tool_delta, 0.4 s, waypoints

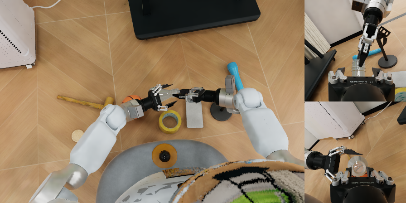R 104 1028 396, -89 39 24, 44 61 66, 38. L 93 1033 399, 82 34 46, 28 47 -84, 73. Camera 1244, 0 94 33, 100 0 0

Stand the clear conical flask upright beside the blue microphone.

R513521490497497499462 L500492436497497501501
